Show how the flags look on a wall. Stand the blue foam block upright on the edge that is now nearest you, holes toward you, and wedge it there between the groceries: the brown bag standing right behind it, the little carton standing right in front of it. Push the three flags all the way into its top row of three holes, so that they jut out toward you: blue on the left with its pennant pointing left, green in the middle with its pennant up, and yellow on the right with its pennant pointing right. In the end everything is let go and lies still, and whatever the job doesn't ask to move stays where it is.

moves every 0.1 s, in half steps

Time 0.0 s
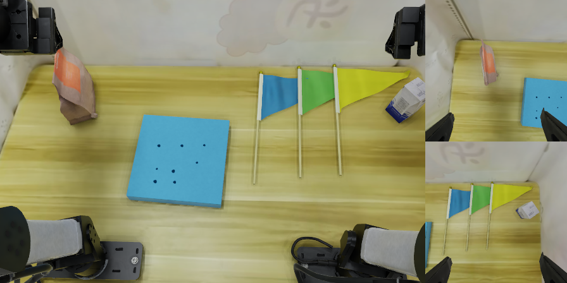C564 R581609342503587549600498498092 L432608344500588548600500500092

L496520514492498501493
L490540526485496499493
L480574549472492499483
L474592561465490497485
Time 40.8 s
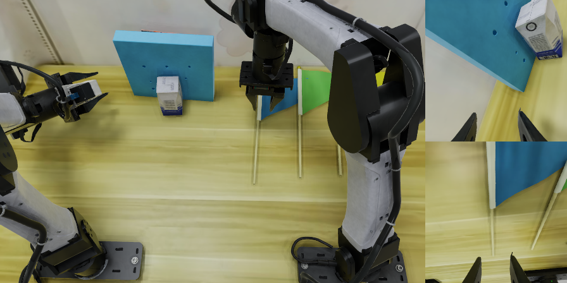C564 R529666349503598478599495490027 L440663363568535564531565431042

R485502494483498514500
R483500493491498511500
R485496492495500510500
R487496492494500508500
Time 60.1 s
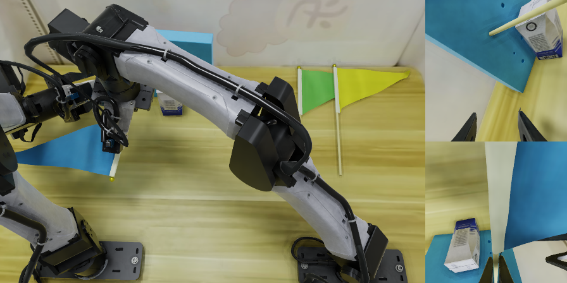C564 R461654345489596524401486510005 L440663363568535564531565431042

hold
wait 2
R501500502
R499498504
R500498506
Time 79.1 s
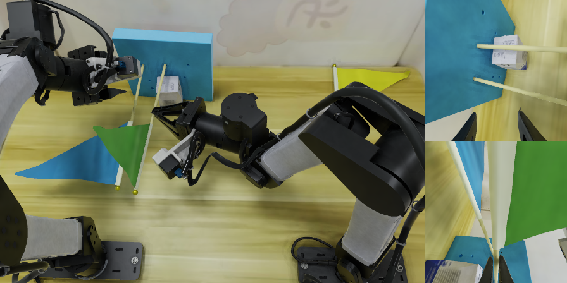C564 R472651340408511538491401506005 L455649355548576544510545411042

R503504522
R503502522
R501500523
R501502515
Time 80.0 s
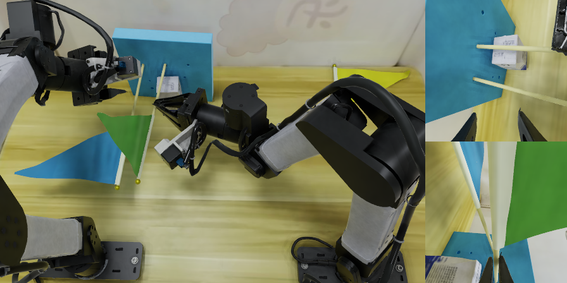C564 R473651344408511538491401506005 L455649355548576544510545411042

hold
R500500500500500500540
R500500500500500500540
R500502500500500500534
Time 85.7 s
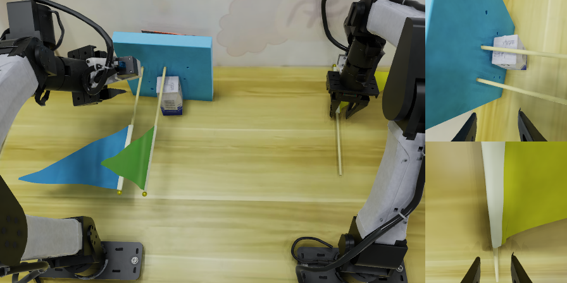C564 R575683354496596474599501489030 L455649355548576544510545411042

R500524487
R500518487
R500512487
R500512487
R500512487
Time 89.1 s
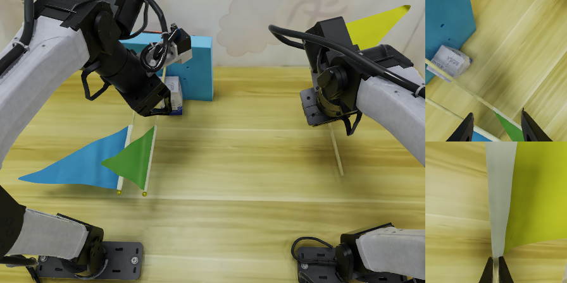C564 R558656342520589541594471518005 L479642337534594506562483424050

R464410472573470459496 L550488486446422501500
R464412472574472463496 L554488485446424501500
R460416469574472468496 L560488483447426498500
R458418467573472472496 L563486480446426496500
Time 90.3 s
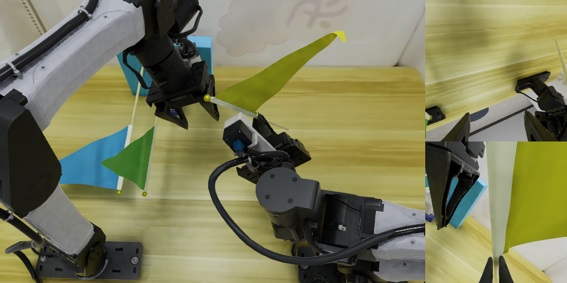C564 R521633326480512597578441523005 L498640327541587473591458504056

R436504470518470492496 L511494507496492499500
R431510468516468493496 L508496510
R426510467515466495496 L507496508
R424510468515464495496 L506498511
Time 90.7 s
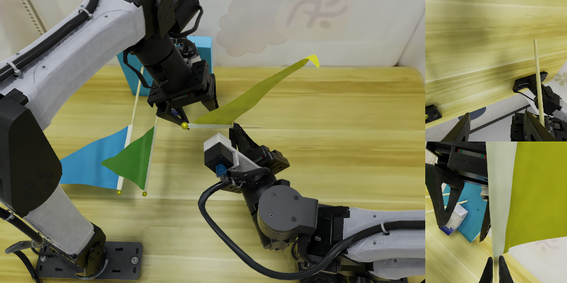C564 R510634323466503594576441529005 L499639327542586473590458506056

R431512470513466494496 L505498509
R436506470511468496496 L504498505
R443498474510472499496
R446490478508476499496
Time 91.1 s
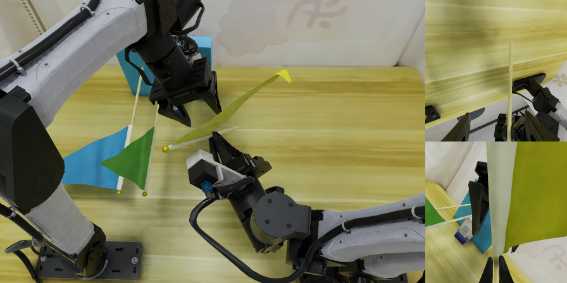C564 R501637320454498589571439535005 L499639328543586473590458507056

R450476483509480501496
R452458488508482504496
R456438495506486506496
R460426500505490509496
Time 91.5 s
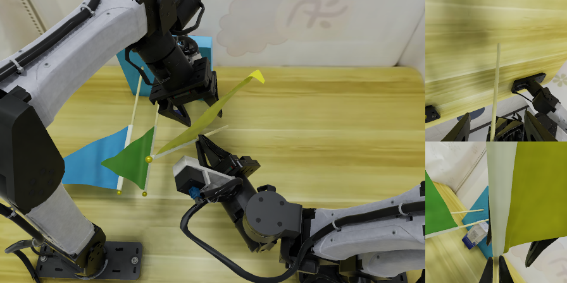C564 R495636319448499585566436540005 L499639328543586473590458508056

R470418504504494513496
R477420507504496513496
R485436505504498511496
R490446503504498511496
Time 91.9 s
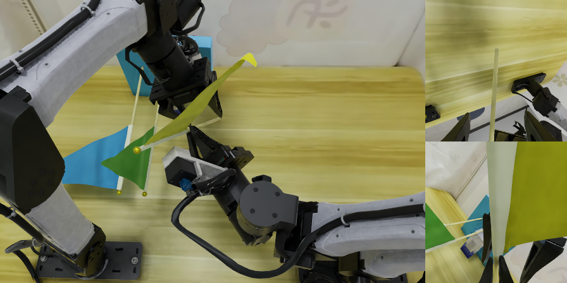C564 R493630320446498584566436540005 L499639328543586473590458507056

R492456501503498510496
R494458500503498510496
R494458500504500511496
R494458500502500512496
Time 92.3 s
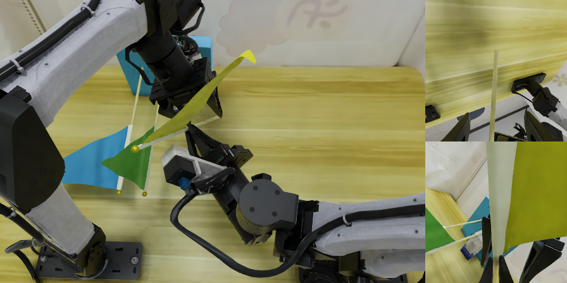C564 R492628320446497584566437540005 L499639328543586473590458507056

R496466501503500510496
R500480500502500506496
R500492500
R500496500
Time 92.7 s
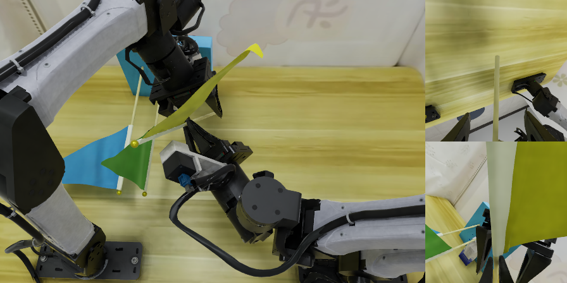C564 R492625320446495584568439540005 L499639328543586473590458507056

hold
hold
hold
L498500501501500502460
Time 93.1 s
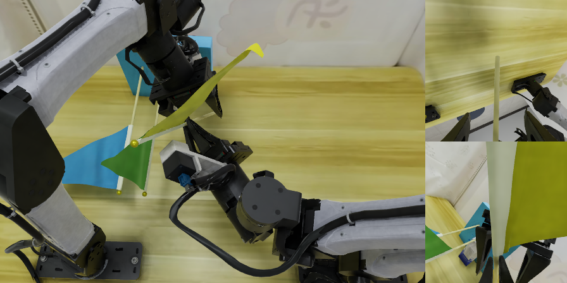C564 R492625320446495584568439540005 L499639328543586473590458507045

L498500501501500502460
L498502501501500502465
L498502501501500502483
L500502500500500500495
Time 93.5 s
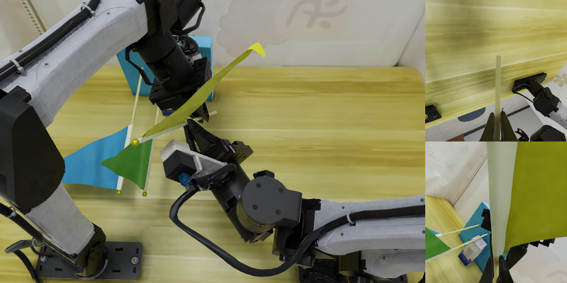C564 R492625320446494584568439540005 L499639328542587473591458507005

L500502500500500500495
L500502500500500500495
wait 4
R497500499500498500523
R497500499500498500523
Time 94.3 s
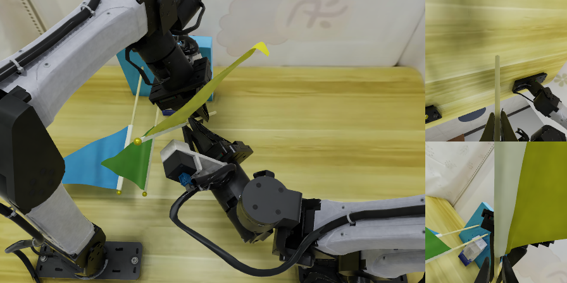C564 R492625320446494584568439540019 L499639328542587473591458507005

R497500499500500500515
hold
hold
R503504501
R514504485
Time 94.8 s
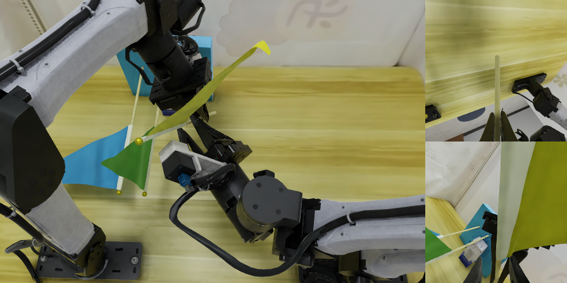C564 R491624320445494583568439540026 L499639328542587473591458507005

R523506467
R544510467501500491500
R561524474505500477500
R566528514510498461500
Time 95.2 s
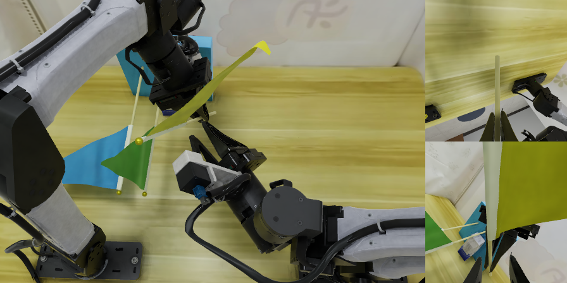C564 R498623316445495583565435540026 L499639328542587473591458507005

R560526543516492451500
R551528565520486445500
R536530564519476443500
R519544559518466439500
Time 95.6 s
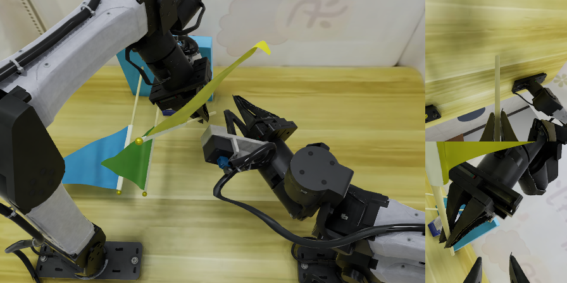C564 R511626330448503585546417532026 L499639328542587473591458507005

R510544556519460441500
R499546555519454448500
R491556557519450450500
R484570560517444456500
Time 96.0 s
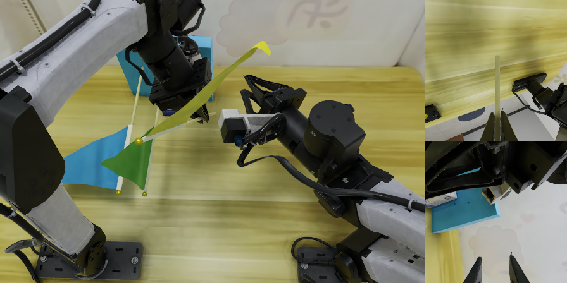C564 R516633345440511579520406528026 L499639328542587473591458507005

R479580559517442461500
R477590552515440468500 L496504506511502509496
R475588546513442475500 L489510510525502517496
R478582535510446480500 L480516521544504532496
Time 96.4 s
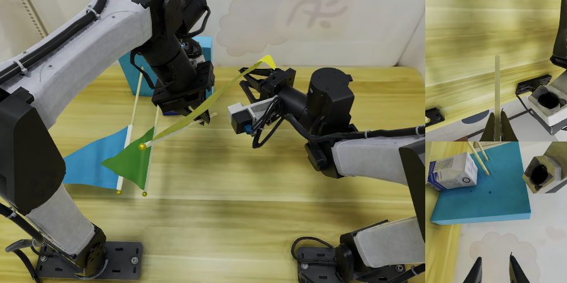C564 R515648359426518565498403524026 L500642328537590476593462502005

R480574530510452484500 L467514528560504542496
R484556522511460488500 L457508535572502548496
R489550518507466489500 L448508542578500552496
R491540511506472492500 L444510548581496556496
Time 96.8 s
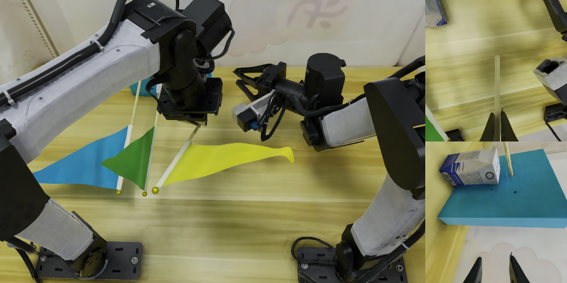C564 R513657365417520552488402518026 L498647330517598505597484484005

R494536508504478494500 L441508553581494556496
R497530497501484496500 L440502555581494554496
R499522492497490497500 L443494557579494550496
R499514492496494499500 L447490555568492541496
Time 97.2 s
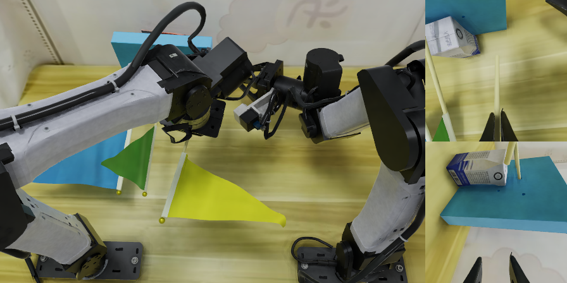C564 R512659367414520547485402514026 L493653334494592539596515479005

R501514491496496499500 L452486553559492533496
R502516493494498500500 L460486553548492524496
R502516493494498500500 L467486548537494517496
R502516493494498500500 L476482535525496513495
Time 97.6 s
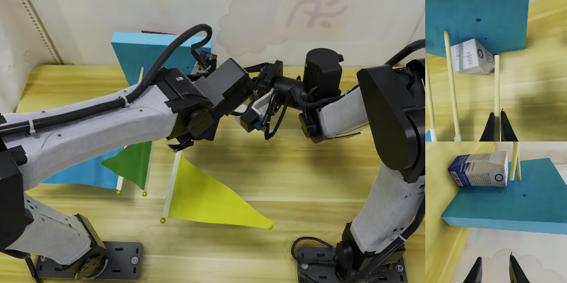C564 R512659366413520546485402514026 L489656340484582555594529484005

R503512495 L480480523518496509495
R503508495 L484480516513496506496
R501506496 L488482514511496503495
R501504497 L488482514511496503496
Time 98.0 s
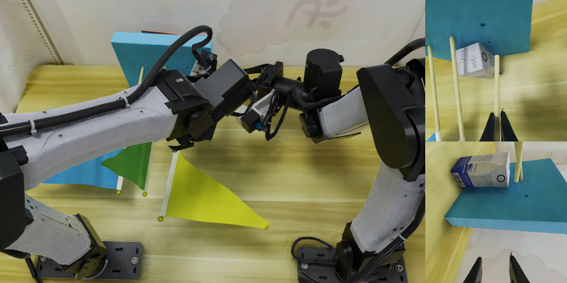C564 R512660366413521545485402515026 L488656341483580558593532484005

R501504497 L489484512511496501496
R501504497 L490484509509496501496
L492486507506496500496
L496488506
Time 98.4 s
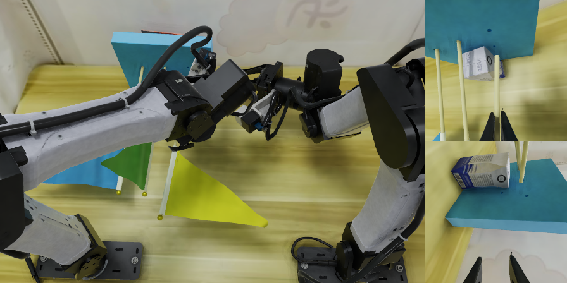C564 R512660366413521545485402516026 L488654342481578560593534486005

L497490503
L499494503
hold
hold
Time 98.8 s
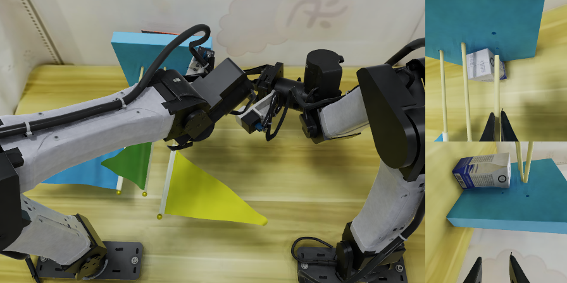C564 R512661366413521545485403516026 L487654343481577561593534487005

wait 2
L503492510498496501496
L504486520498494501495
L507488529
L511498532
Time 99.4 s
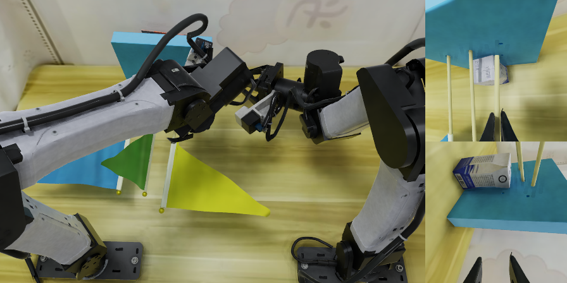C564 R513661366413521545485403516026 L486651345479577561594533490005

L509508522
L513506513
L513506508
L513504508
L513504508
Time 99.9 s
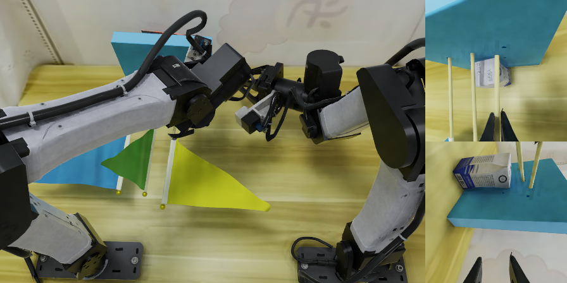C564 R513661365413521545485403516026 L486651347478577560593534490005

L513504508
L512504505
L507504502
L506502500
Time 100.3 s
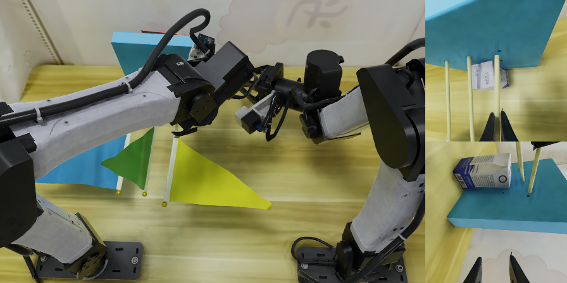C564 R513661365413521545485403516026 L487652348478577560593535489005

L504502501
hold
hold
hold
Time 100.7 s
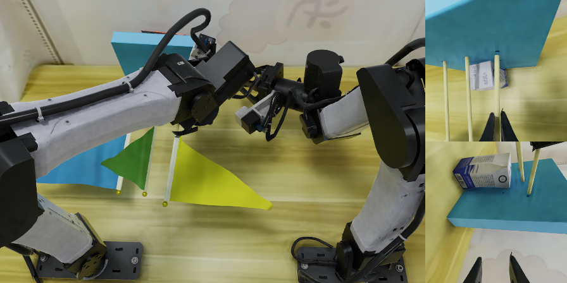C564 R513661365413521545485403516026 L488652348479577560593534489005

hold
L501500504
L501500510
L501500515
L499500517
L499500511
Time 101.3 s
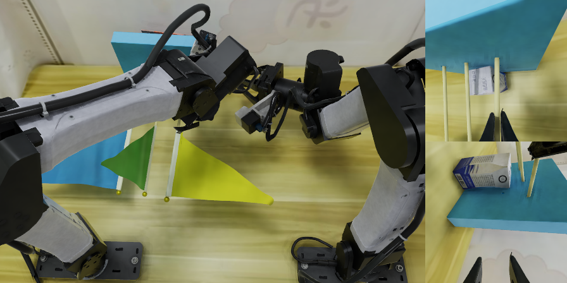C564 R513661365413521545485403516026 L488652350479577560594534489005

L499500504
hold
hold
L501500508
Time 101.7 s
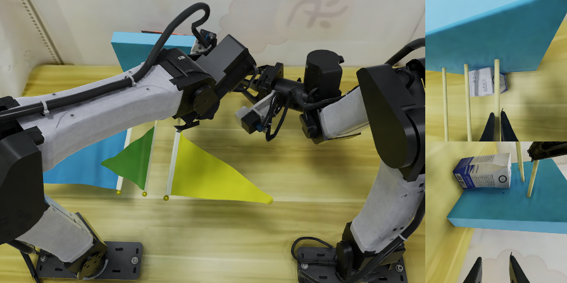C564 R513661365413521545485403516026 L488652350479578560593534489005

L501500516
L500500521
L503500522
L502500520
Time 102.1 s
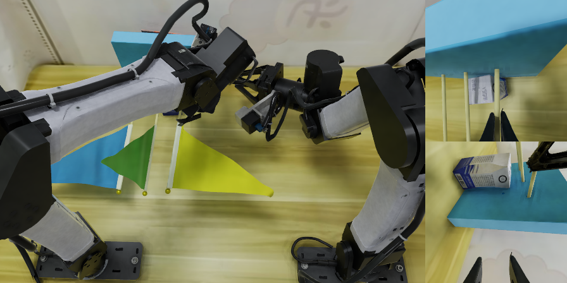C564 R513661365413521545485403516026 L488652354479578559594534489005

L503500522
L501500515
L500500506
hold
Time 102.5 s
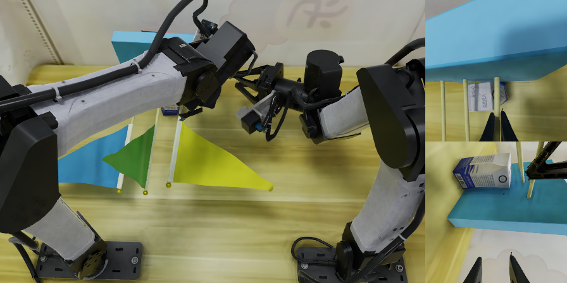C564 R513661365413521545485403516026 L489652356479578559593534489005

hold
hold
L500500500500500500521
L500500500500500500521
